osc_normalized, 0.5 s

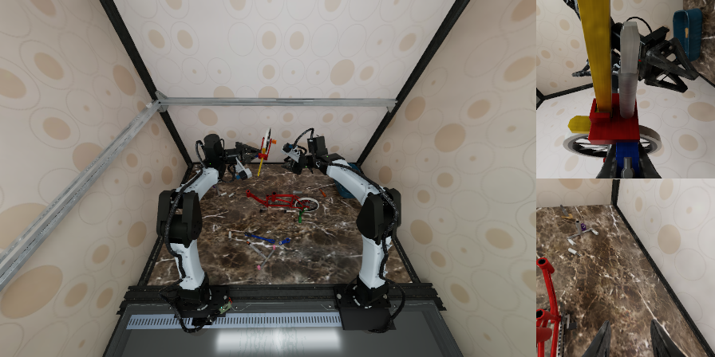R 514 -30 235, 45 72 -53, 89 -39 22, 37. L 475 94 336, 14 -99 3, 29 2 -96, 13. Camera -55 63 793, 65 -1 -76, -1 -100 1

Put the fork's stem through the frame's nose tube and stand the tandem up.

[-0.363, -0.036, -0.159, -0.431, 0.297, 0.118, 0.19, 0.000, 0.003, 0.001, 0.000, 0.000, 0.000, 1.00]
